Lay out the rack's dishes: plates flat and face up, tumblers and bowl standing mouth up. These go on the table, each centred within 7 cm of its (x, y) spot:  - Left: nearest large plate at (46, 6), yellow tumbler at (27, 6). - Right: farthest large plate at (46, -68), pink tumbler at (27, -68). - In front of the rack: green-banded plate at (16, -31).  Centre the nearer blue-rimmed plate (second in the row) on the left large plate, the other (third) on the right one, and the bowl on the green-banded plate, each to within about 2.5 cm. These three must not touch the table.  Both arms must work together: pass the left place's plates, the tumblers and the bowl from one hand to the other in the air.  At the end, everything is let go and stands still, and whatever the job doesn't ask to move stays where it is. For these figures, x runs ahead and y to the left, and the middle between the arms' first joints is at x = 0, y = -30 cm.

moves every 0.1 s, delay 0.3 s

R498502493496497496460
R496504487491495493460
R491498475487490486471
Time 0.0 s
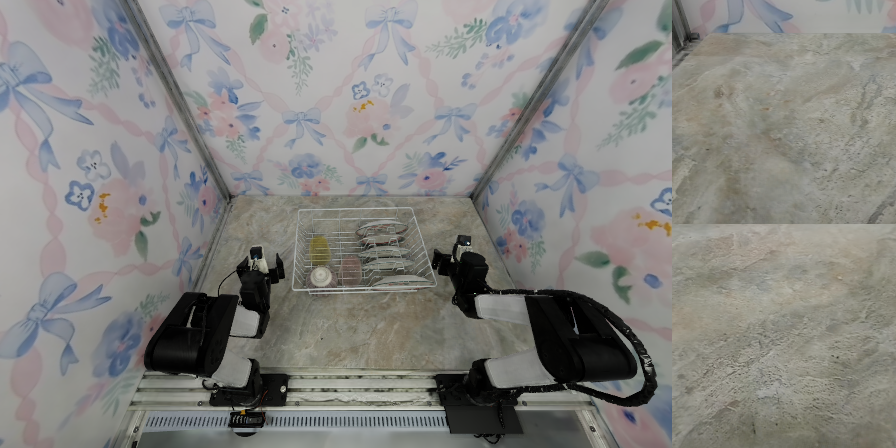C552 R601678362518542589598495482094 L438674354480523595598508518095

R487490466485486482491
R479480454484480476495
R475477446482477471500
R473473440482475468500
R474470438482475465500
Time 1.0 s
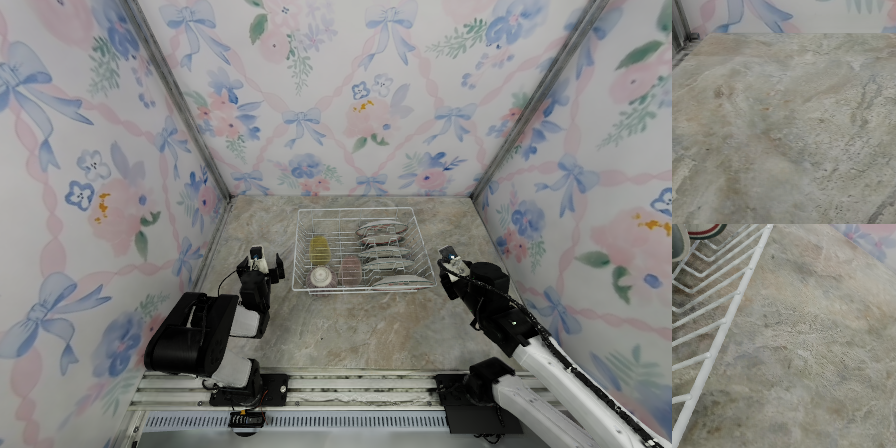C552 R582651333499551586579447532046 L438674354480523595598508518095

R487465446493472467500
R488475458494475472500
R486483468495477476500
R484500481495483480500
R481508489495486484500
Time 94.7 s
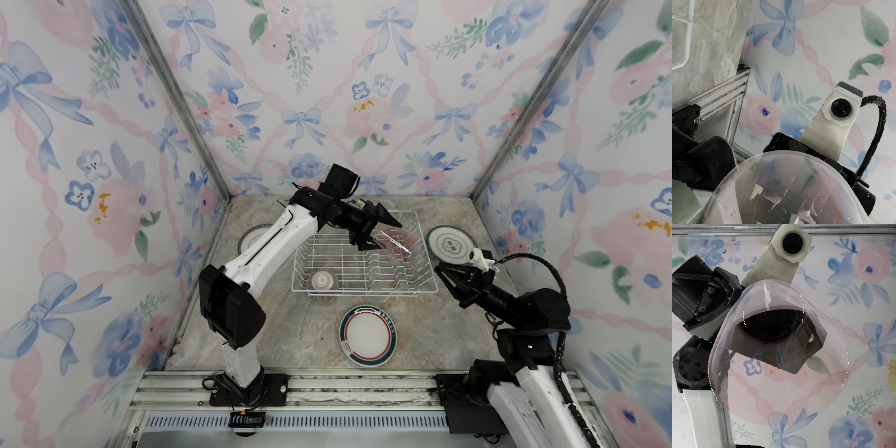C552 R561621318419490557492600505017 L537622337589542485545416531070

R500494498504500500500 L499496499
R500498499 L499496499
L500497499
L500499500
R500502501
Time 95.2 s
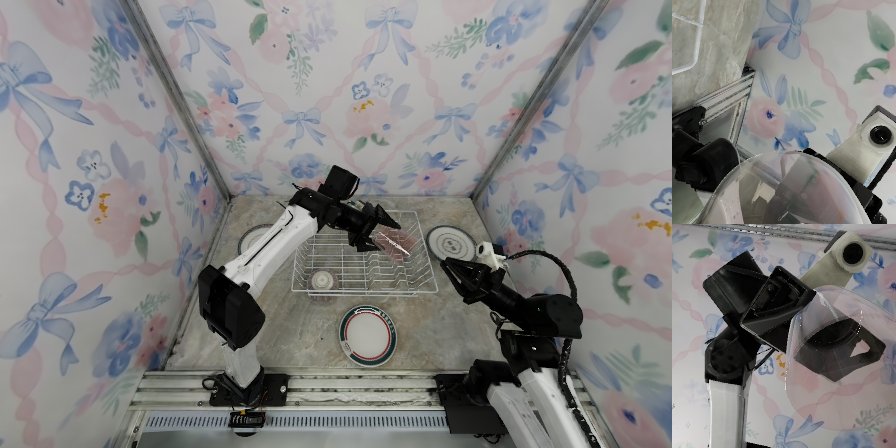C552 R562615317420484557493598517017 L536622337589543486545416531070

R500502501
R500502501
R500502501
R500502500
R500502500
R500502500
R500502500
R500502500
R500502500
R500502500
R500502500
R497501508499503499540
R493500516499507499540
R484494521500507499526
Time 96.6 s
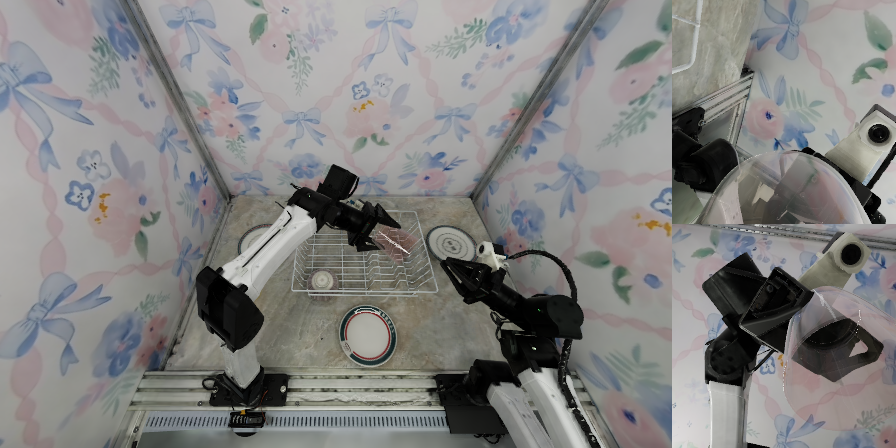C552 R562615317420484557492598517017 L536621337589543487545416530070

R479489525501507498507
R476487526502507498500
R475486526503506499500
R477488522504505499500
R480487520505504500500
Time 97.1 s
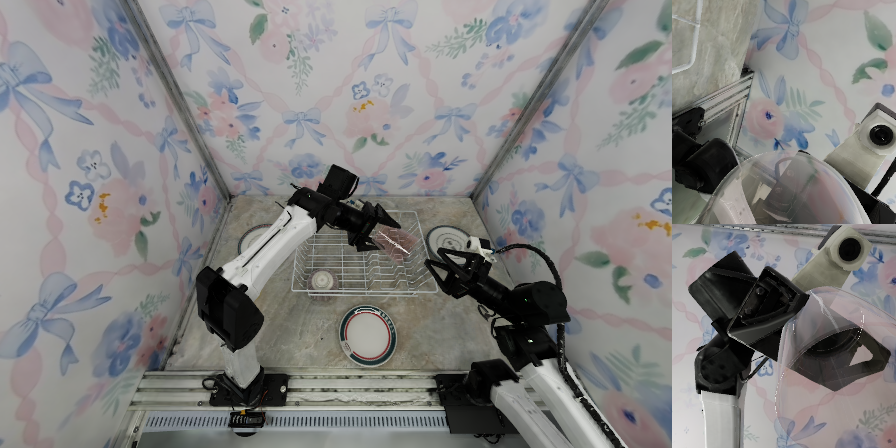C552 R553614321419487557493599513063 L536621337589543487545416531070

R485485513506503500500
R489483509507501501500
R495480503509501502500
R498481501509501502500
R500483499508501502500
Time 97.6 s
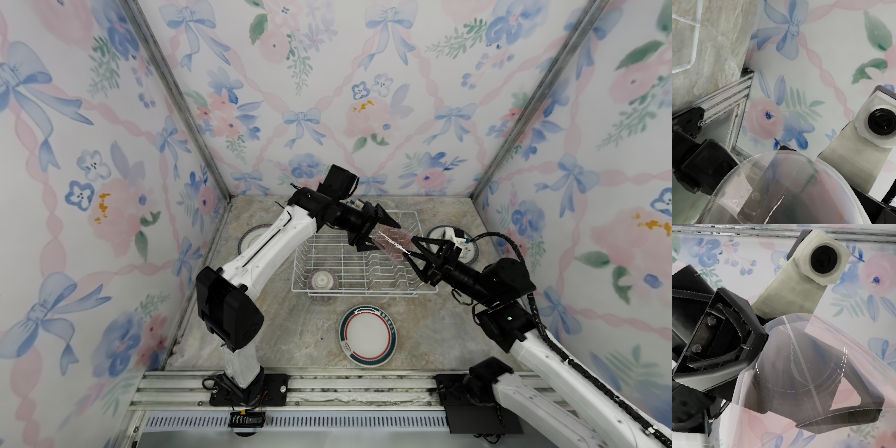C552 R543617329419493558496600506063 L536621337589543487545416531070

R500483498508501501500
R500484498507501501500
R500484498507501501500
R500486498506501501500
R500490498505500501500
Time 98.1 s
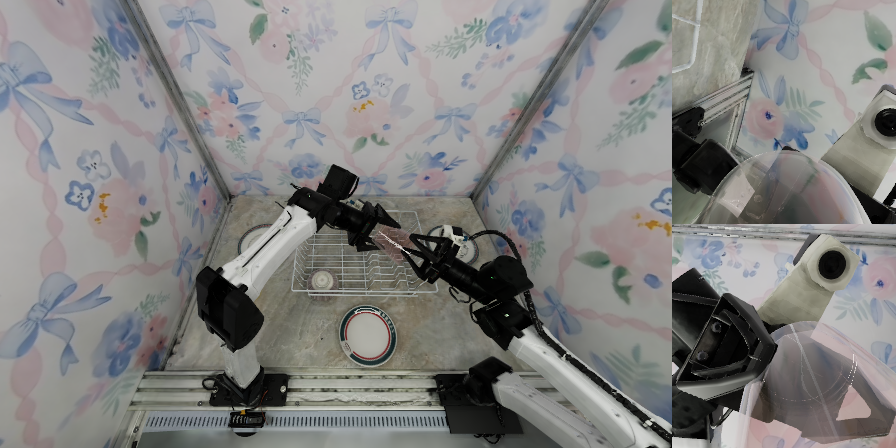C552 R543616329419492558496600508063 L536621337589543487545416531070

R500494499503500501500
R500497499
hold
hold
hold
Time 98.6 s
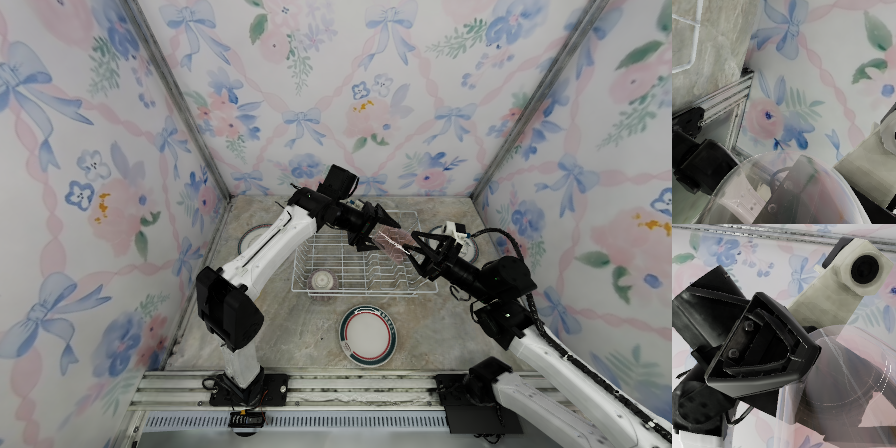C552 R543612329419487558495599514063 L536621337589543487545416531070

R500501500499500500460
R500501500499500500460
R500501500499500500460
R500502500499500500476
R500501500500500500488
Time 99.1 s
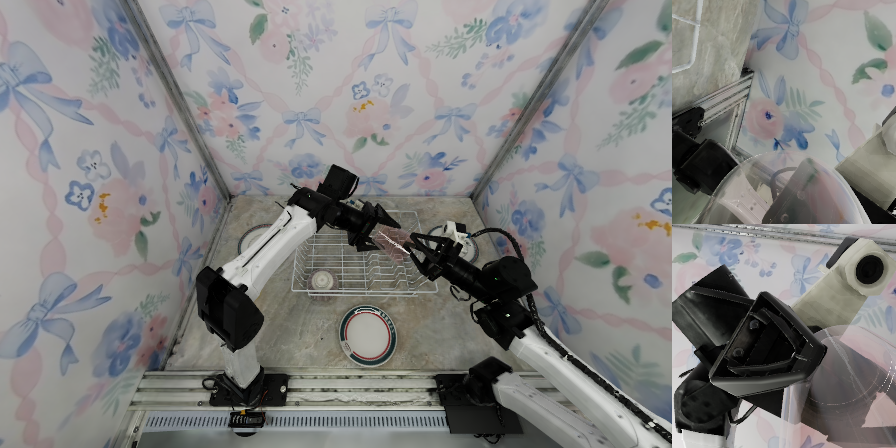C552 R543612329419487558495599514024 L536621337589543487545416531070

R500501500501500499495 L499504499498499502490
R500502500502500498495 L498505499497499502490
R499502500502500498495 L498505499497499502490
R499502500 L498505499497499502490
R500502500 L499505499497499502490
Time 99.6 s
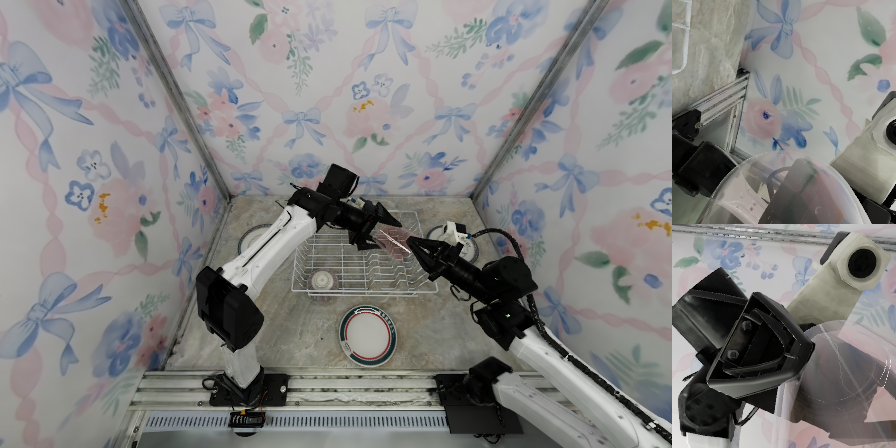C552 R543612329420487558493599512005 L537620337590542487544414527070

R500502500 L499505499497499502490
R499502500 L498505499497499502490
R500502500 L498505499497499502490
L499505499497499502490
R500502500 L499504499497500502490
L499504499497499502490
L499504500
L499503499
L499503500
L499503499
L499503500
L499503499
L499503500
L499503499
L499503499
L499503499
L499503500
L499503500
L499503499
L499503499
L499502499
hold
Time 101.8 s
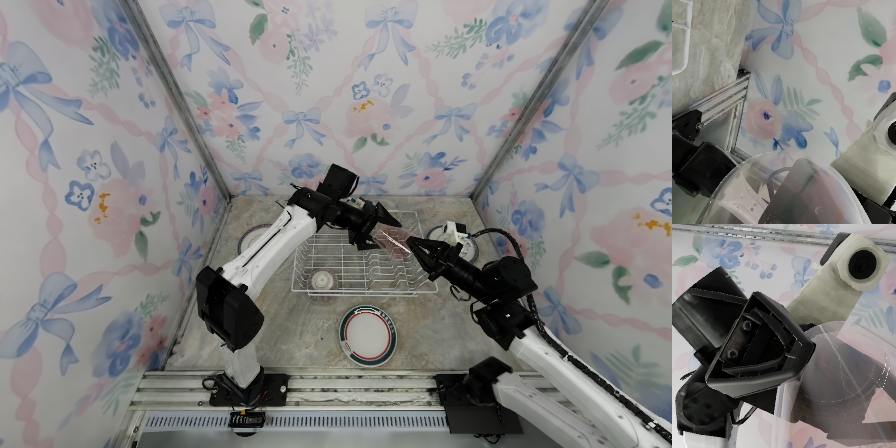C552 R543612329420487558494599513006 L537620338590542487544415528070

hold
hold
L498501498499501501525
L497501497499501501525
L488498496499503501521
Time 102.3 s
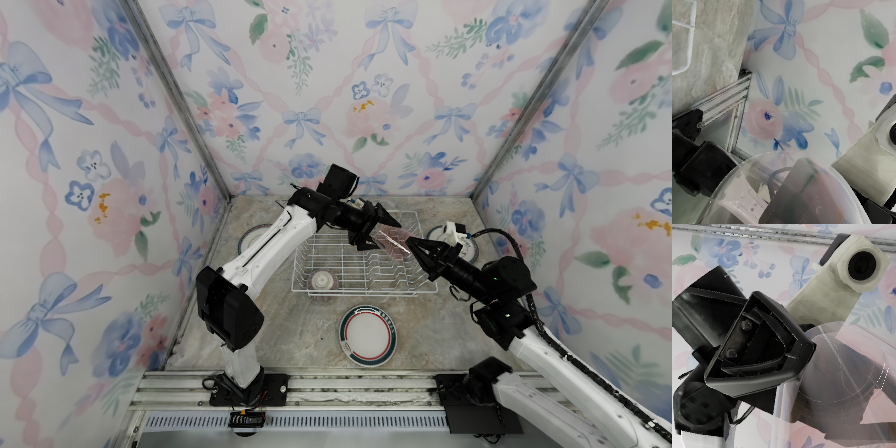C552 R543612329420488558494599513006 L536621337590542487544415529070

R501494501493500507495 L484483502510506494500
R505494502490501506495 L473477507516507494500
R508497503489503503495 L464473511521508495500
R515506503485504497495 L456484509527509505500
R520512502482505491495 L453497506532511514500
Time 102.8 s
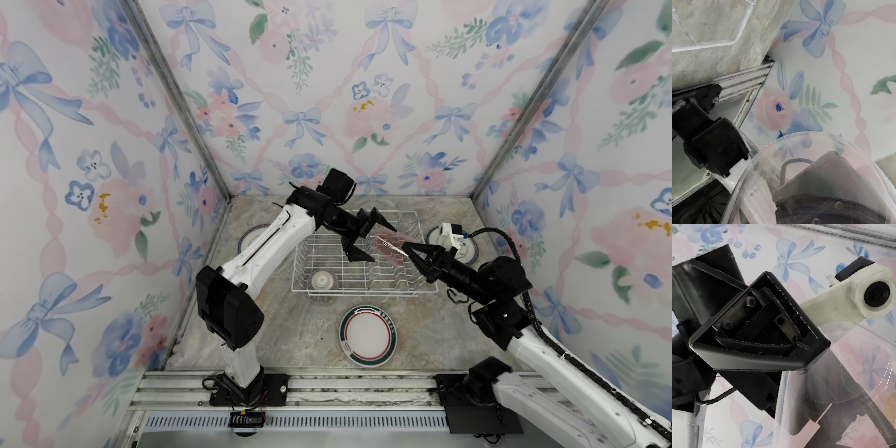C552 R541616327416492554503598519005 L530625334585550482552430549093

R526526499476504483495 L449515503536515527500
R528542495470503477495 L444523505539518536500
R535555492464503471495 L443525509540521541500
R541562487460503467495 L444525513538523543500
R551562484457504463495 L451522514534524540500
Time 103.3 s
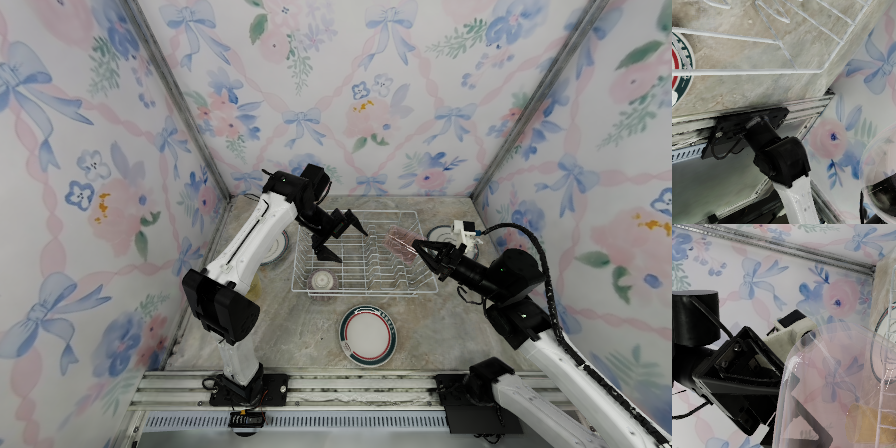C552 R550617331423510563523596513005 L508632332563576484573448544094

R559561480455505461495 L458523510527525538500
R567561478454505459495 L471524512520524531500
R571560476454504459495 L482524516516522524500
R571558475454503460495 L496522519513520512500
R571557477455503461495 L508524522511517502500
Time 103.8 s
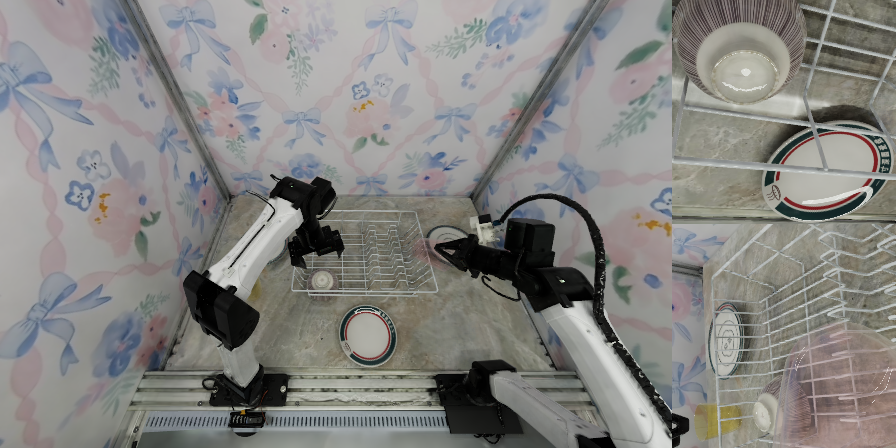C552 R572633336449564557569571482005 L489647332510599495597491523094

R564559479457504465495 L515519525510516496500
R559559482460505469495 L520513527511515492500
R544559482467507476495 L521505528512515490500
R533558484473508482495 L520501526512515490500
R518549483482510490495 L520499525512515490500
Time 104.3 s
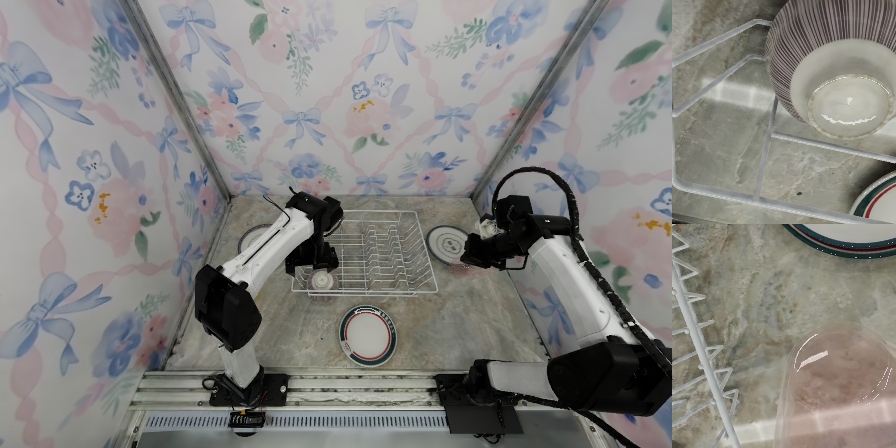C552 R597655338491598520594515468005 L483657330492599492598509519094

R508543483487511496495 L520498525512515490500
R501530481489512499495 L519498525512515491500
R498521480490513501495 L519497525512515490500
R497514479490513501495 L519497525512515490500
R498511477489514501495 L519497523511514491500
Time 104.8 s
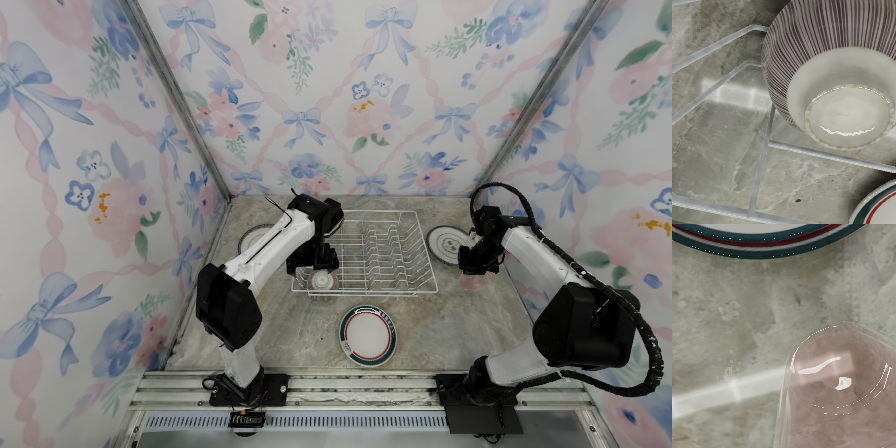C552 R605672338506600505596496472005 L483658330492599492598509518094

R497509477489514501495 L517497520510512492500
R498508476489514501495 L514496517508510493500
R498508476489514501495 L512496513507508494500
R498508475488514501495 L509496510505506495500
R498507476489513501495 L506496506504504497500
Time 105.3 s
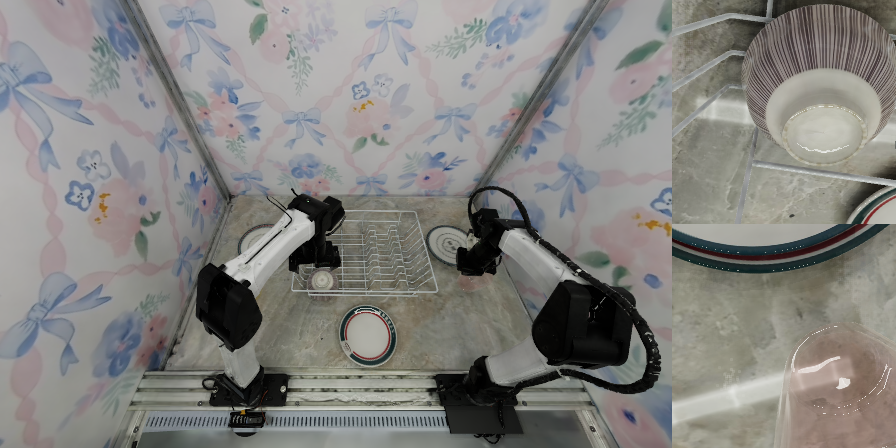C552 R605674339506600506596496471005 L486658334496600498599504511094

R498505478490512501495 L503496503502502498500
R499502482493511501495 L502496501
R499501488495509501495 L500496500
R499500493497507500495 L500496500
R499500496498504500495 L500497500
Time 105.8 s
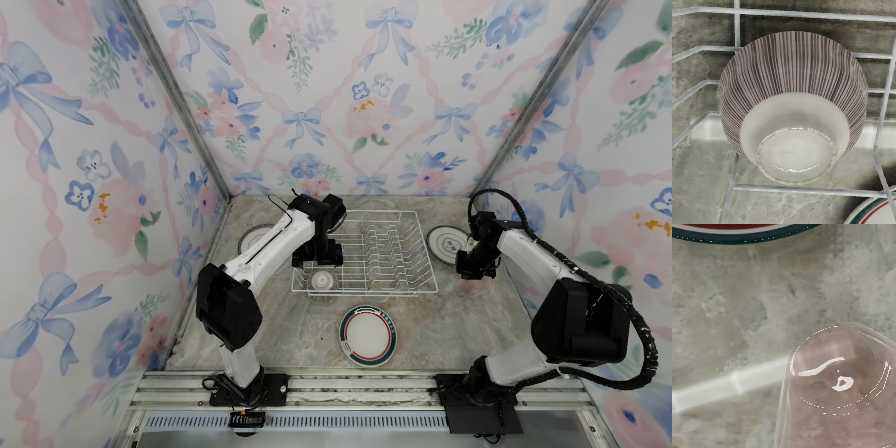C552 R605676335506600499594494466005 L488658336500600502600500505094

L500497500
L500498500
hold
R500499502
R500499502
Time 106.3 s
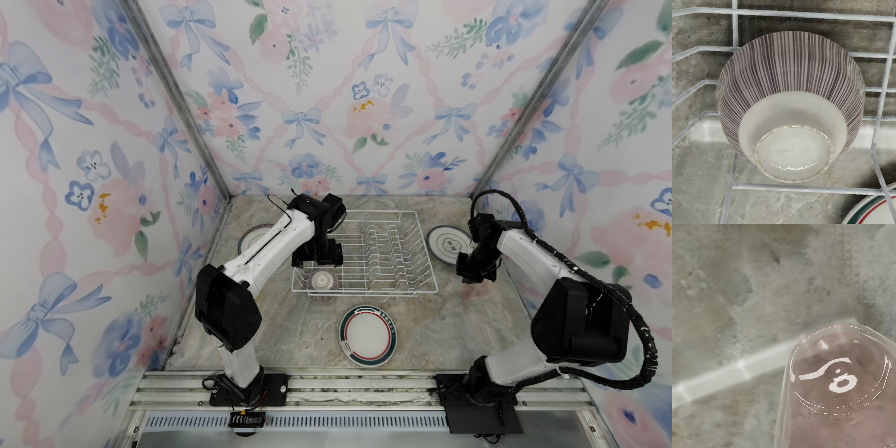C552 R604676333505600495592493460005 L488657336500600503600499505094

R500499502
R500499502
R500499502
R500499502
R500499502
R500499502
R500499502
R500499502
R500500503 L501501503504500500481
R501502504502500500495 L503502505508500501481
R501504504 L504505503512501501489
R501507505 L504511501514501502500
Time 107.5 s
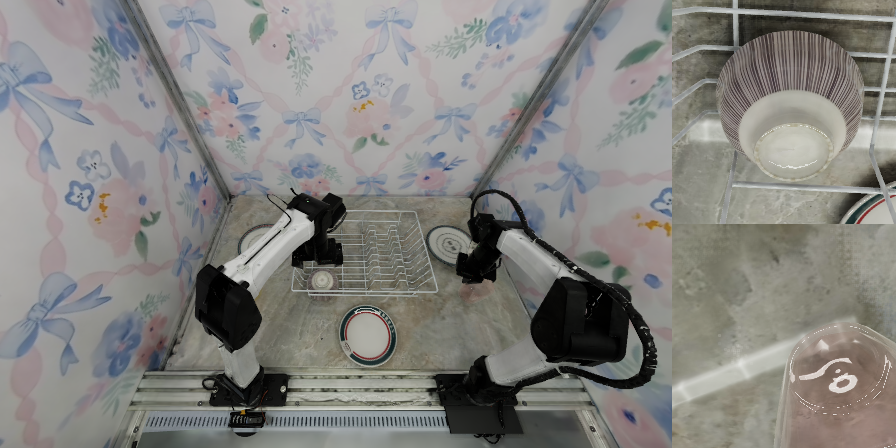C552 R604676333505600494592493460005 L488657336500600503600499506085

R500511503 L503518500514501503500
R500514500 L505521502515501503500
R500516497 L504526505512501502500
R500515496 L503528508510501501500
R500513496 L501530512507500501500
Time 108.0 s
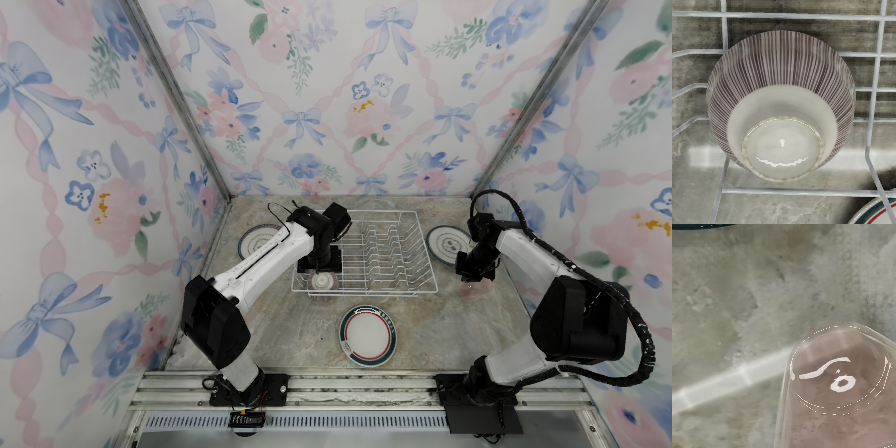C552 R605678335506600497592494460005 L490660332499599515600500502074

R500511496 L500532513505499501500
R500510496 L499531513504500501500
R500510496 L498533512503500502500
R500510496 L495530509501500503500
R500510496 L494528506499500504500
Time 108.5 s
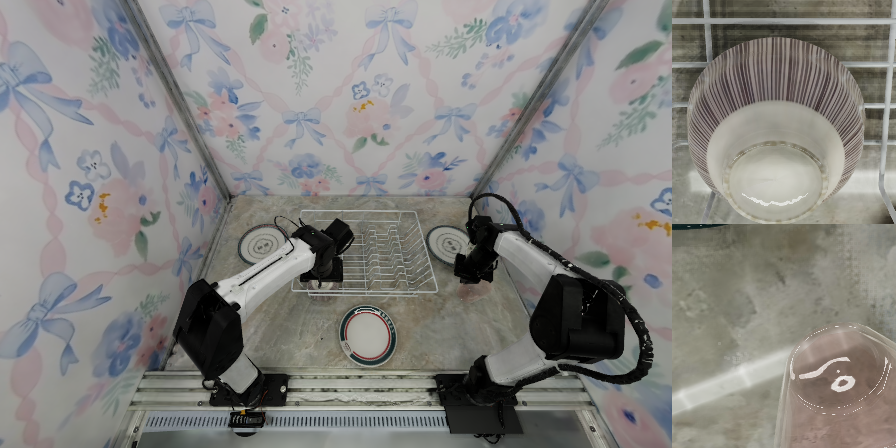C552 R605680334506600497592494460005 L491669332500598521600500501074

R500510496 L494523505499500504500
R500510496 L493520505499500504500
R500510496 L493518504499500504500
R500510496 L493517504499500504500
R500510496 L493517503499500504500
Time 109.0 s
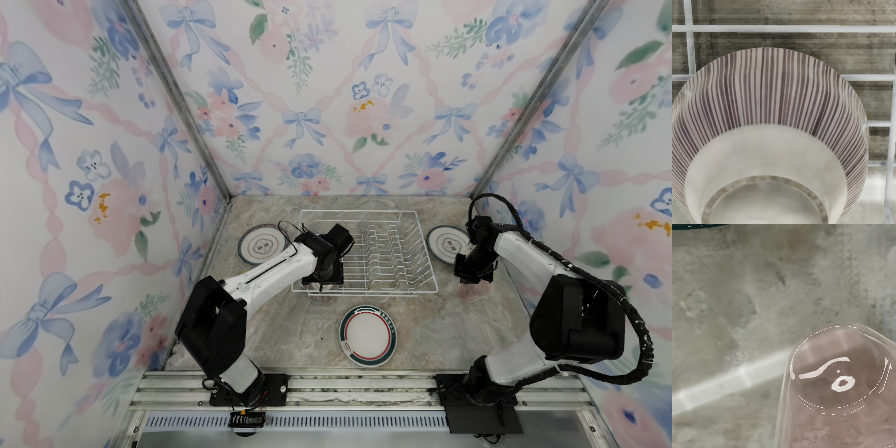C552 R605680334506600497592494460005 L492673333500598521600499501074

R500510496 L493517503499500505500
R500510496 L494514502499500504500
R500510496 L496508502
R500510495 L498502502
R500510496
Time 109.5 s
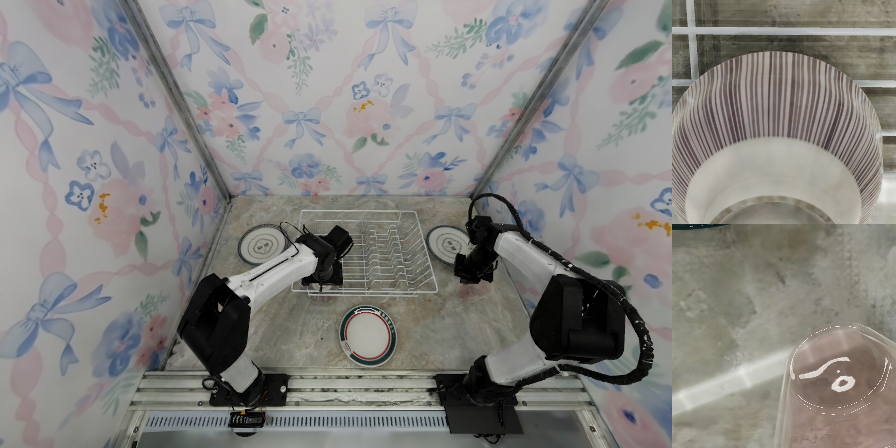C552 R605680334506600497592494460005 L490677333497598520600502501074

R500510496
R500510496
R500510496
R500510496498500500523 L500500499499500500460
R500510496498500500523 L500500499499500500460
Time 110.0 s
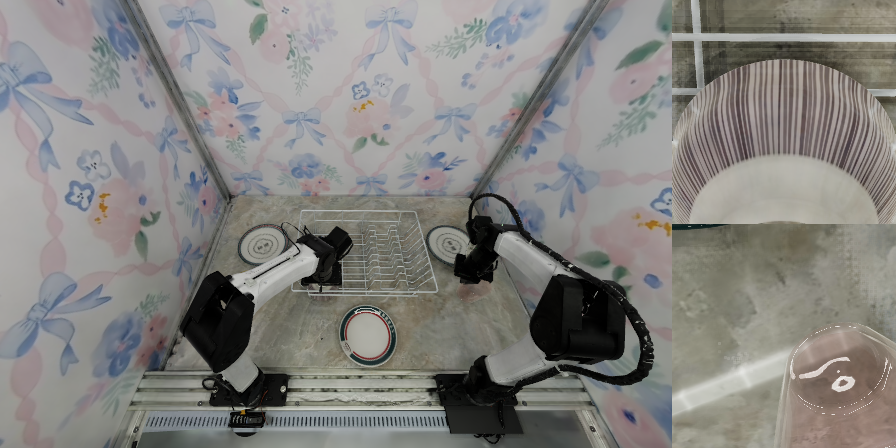C552 R605680334506600497592494460005 L490678334497598521600503501074

R500509496498500500517 L500500499499500500460
R499506496 L499500499499500501460
R499501498 L499500499499500501460
L499500499499500501460
R499493495498500501500 L497494502
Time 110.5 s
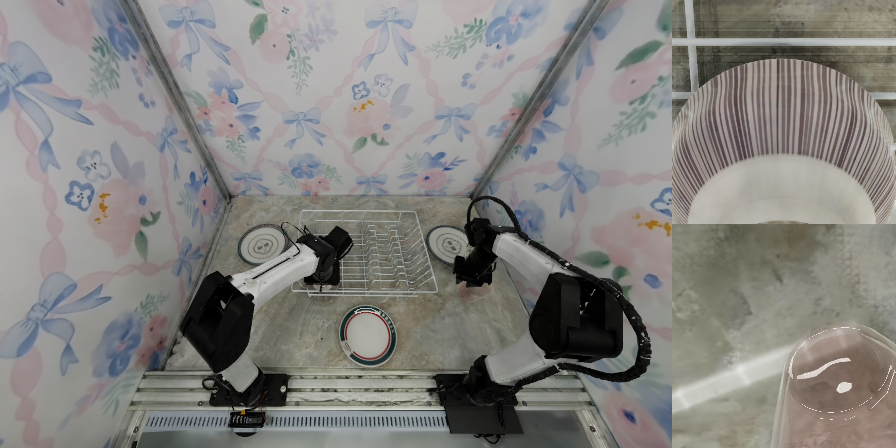C552 R605682333506600495592493461027 L490677335498598522600502501049

R498487491497500501500 L495487505497500502490
R497474491496500501500 L496472512497501502490
R497462494497500501500 L500459519
R492450497502498504500 L512444518503502489490
R486447494504495506500 L521437514506503480490
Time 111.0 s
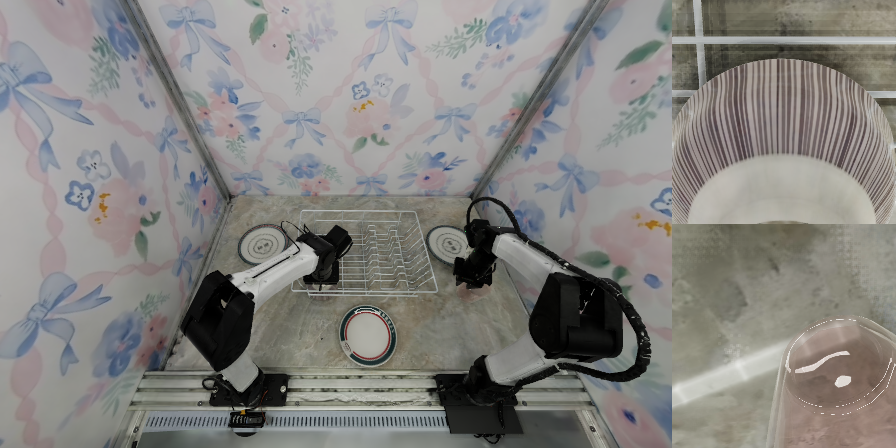C552 R605681331506600492592492461027 L489676336495598518600505501049

R471442482510490513500 L531436499508505466490
R459437475515485518500 L540429490512508454490
R447435465521480523500 L546418475516509442490
R441436459524477526500 L549413466517511436490
R437442452525474528500 L550414454516514433490
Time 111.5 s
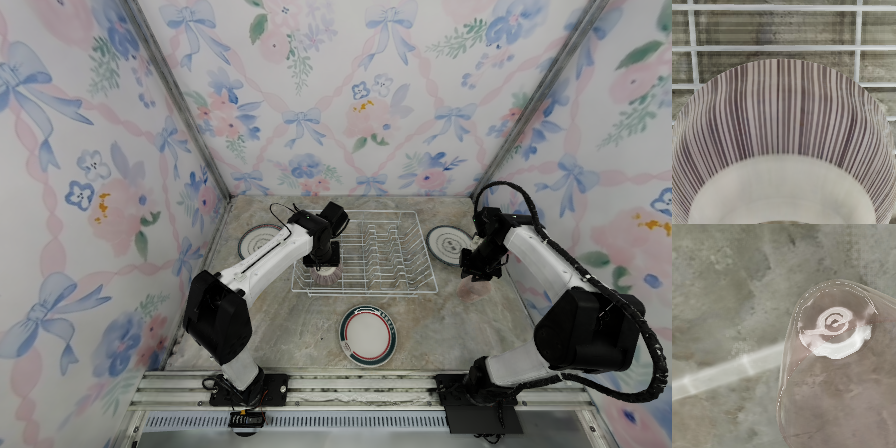C552 R600663330499600502594502467027 L494659340516596523599483500049

R436447449525473529500 L551414447515516432490
R436449448526472530500 L545417440515519434490
R436448449527471531500 L539415435515521435490
R437445448529469533500 L531418437516521441490
R439442447530467534500 L524421439516521446490
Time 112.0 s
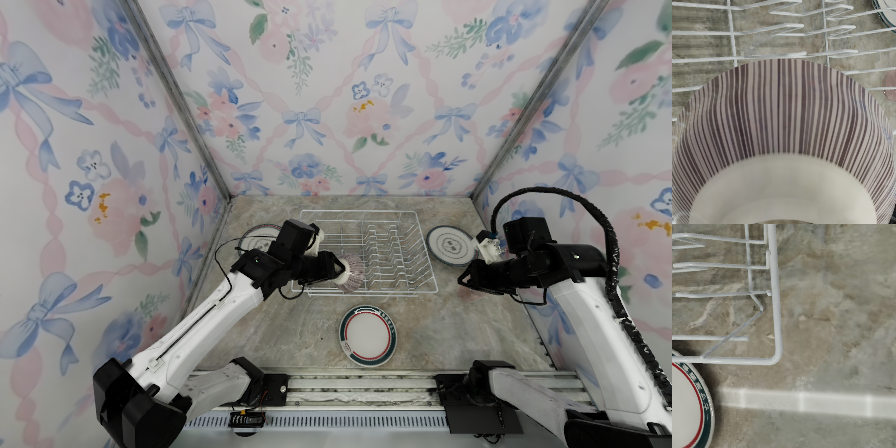C552 R580640313467589533594535502027 L503642321573561531567426489049

R443439447532465534500 L516428449515518454490
R447437448533463534500 L511435456514516461490
R455440452532464533500 L506444466513513469490
R462442455530465531500 L503450471512511475490
R469450465526469527500 L501455478512509481490
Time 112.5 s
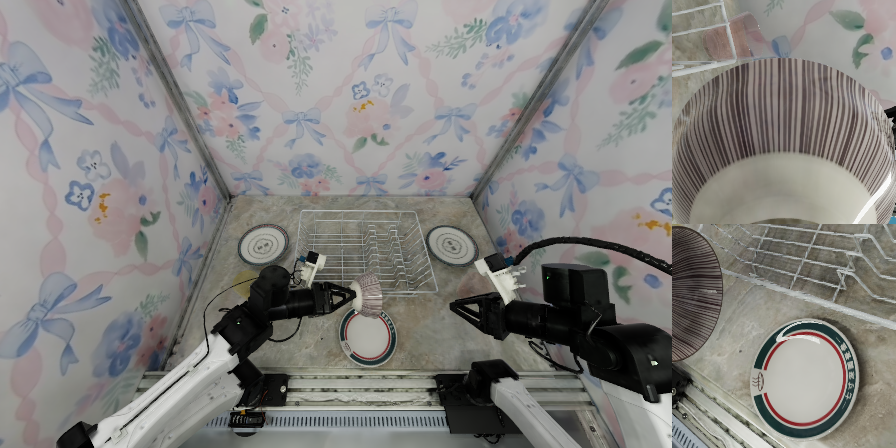C552 R561622291426555539567554551027 L511634302596517521521405479049

R474455472523472524500 L501460482512508485490
R479468486516479519500 L500465486511507487490
R482477496512484515500 L500470488509506489490
R483489505506490509500 L500473488508505491490
R484497511502494505500 L500474490508505492490
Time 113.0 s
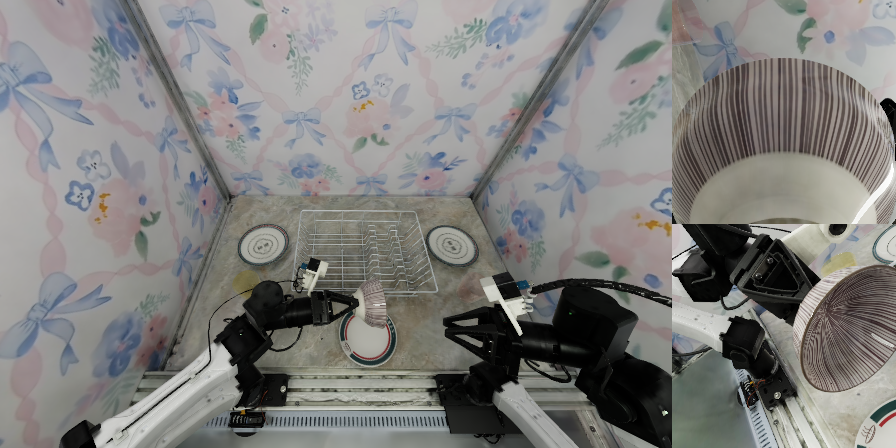C552 R549612280404523518528551581027 L512631298598505517509403477049

R487500511500496503500 L500475490508504492490
R490501510499498501500 L500477491507504493490
R494495505 L500477491507504493490
R496490500504498503500 L500477491507504492490
R498489500504499504500 L500475491508504492490
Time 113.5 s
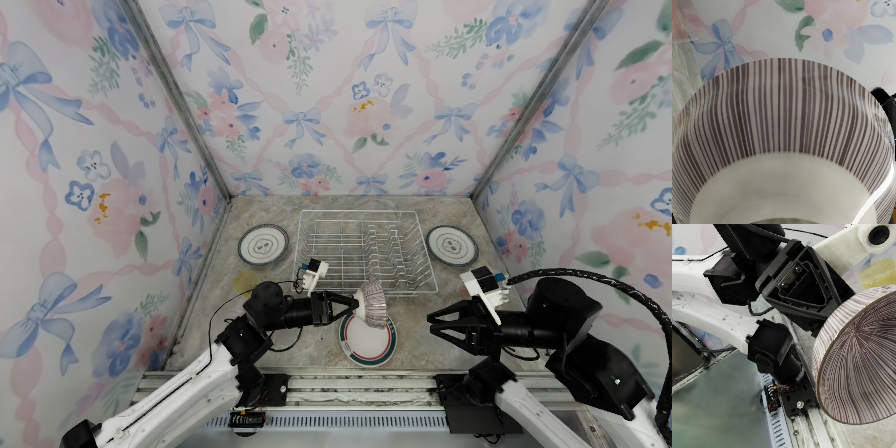C552 R544616283403521510520555581027 L512631297599506516509403478049

R498489499504499504500 L500475491508504492490
R499489499504499504500 L500473491508504492490
R499489498504499504500 L500473491508504492490
R499490498504499503500 L500473492508504492490
R500492497503499502500 L500474493508503492490
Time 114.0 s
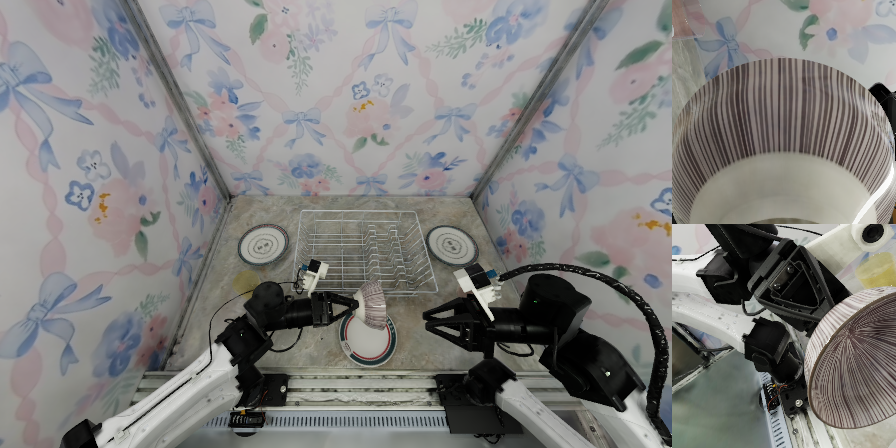C552 R543616284403521510520555581027 L512632297599507516510403479049

R500495497 L500478496507502493490
R500496498 L500482498506501495490
R500497498 L500487500504501496490
R500498499 L500491501502500498490
L500494501
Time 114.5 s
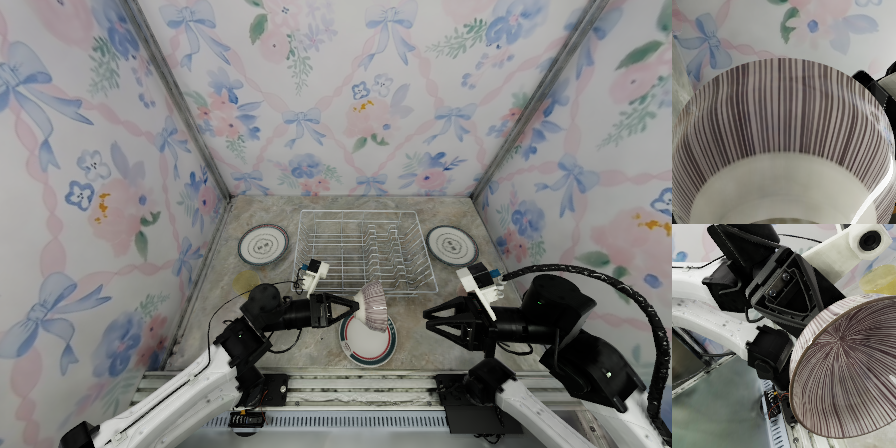C552 R543614284402518510518553583027 L512628295599500513504404474049

L500498502
L500501502
L500503502
L500503502
L500503502
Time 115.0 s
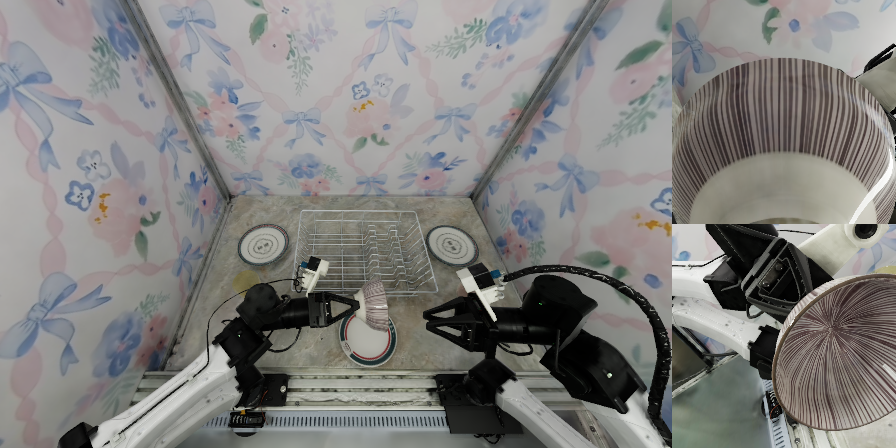C552 R543614283402518509518553583027 L512625295599497512501404471049

L500503502
L500503502
L500503501
L501503500
L501503500
L500503501
L500502501
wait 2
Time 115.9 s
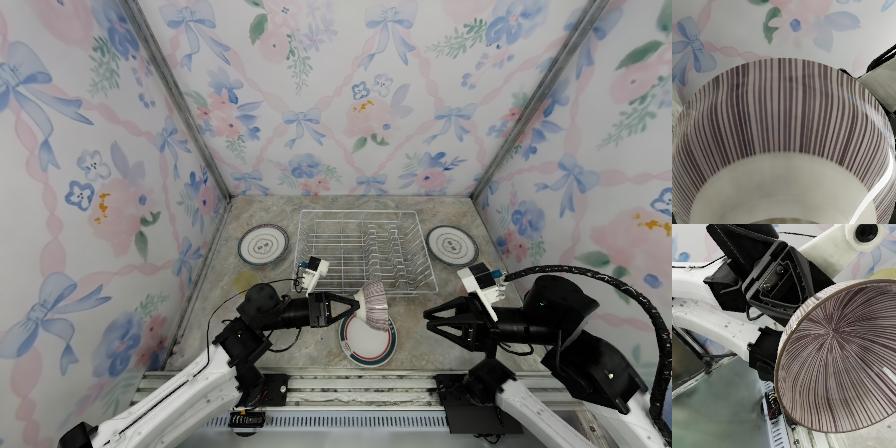C552 R543613283402518510518553583027 L513625295599498512501404472049

hold
hold
R494498508501504502535
R487496515502509503535
R476497515503509505517
R468503515502509505500
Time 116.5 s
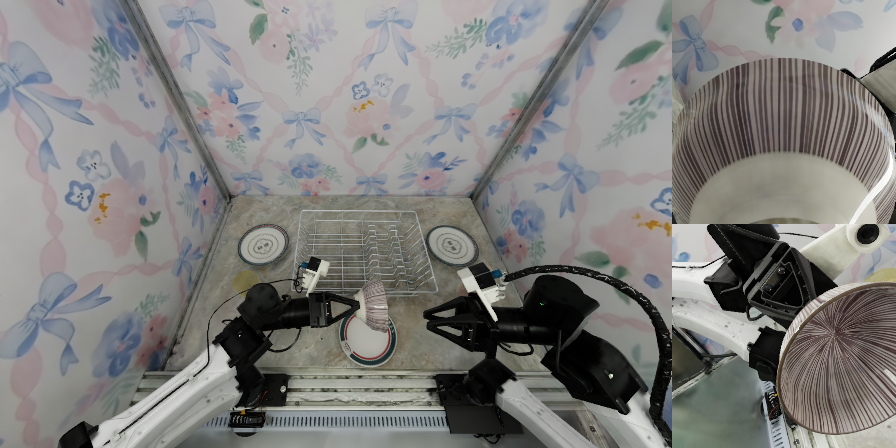C552 R543613283402518510518553583044 L513625295599498512502404472049

R464508515501507504500
R461509516500507503500
R464509516500506502500
R467508513500504501500
R477506510501503501500
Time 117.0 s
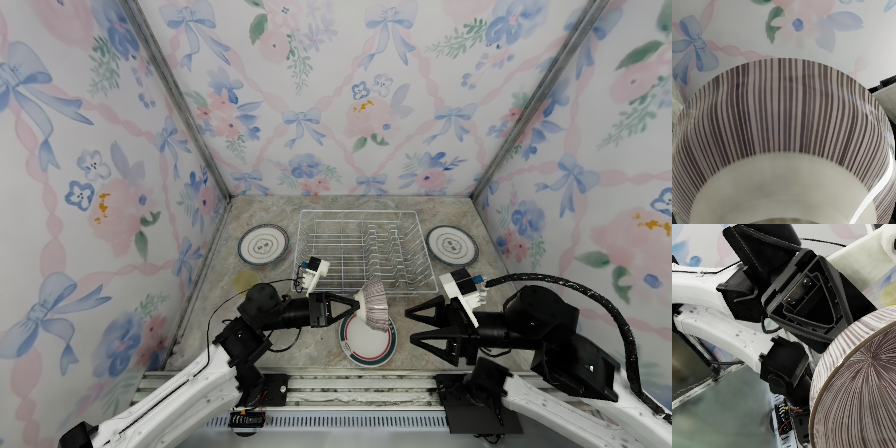C552 R531614282401515508515553584061 L513625295599498512502404472049

R483506507501502501500
R491503504
R495502504
R497503504
R497504504
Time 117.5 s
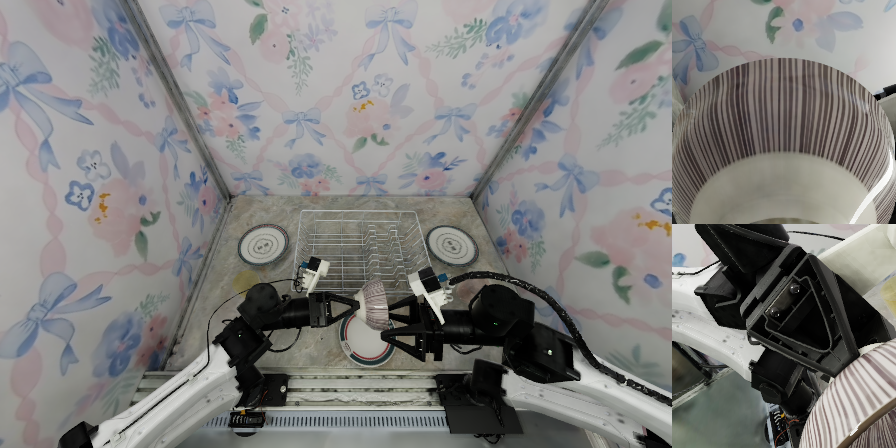C552 R522617283402518508516554583061 L513625295599498512502404472049

R497505504
R497505503
R498504503
R498501502
hold
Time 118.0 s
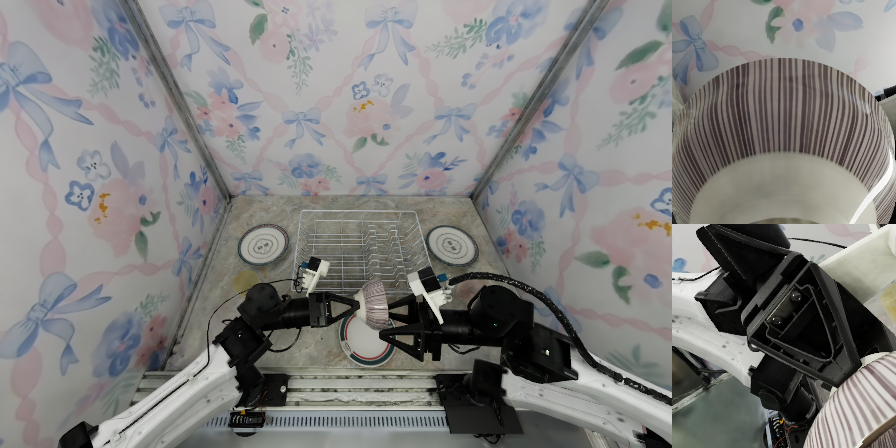C552 R522617283402517509517553583061 L513625295599498512502404472049

hold
hold
hold
hold
hold
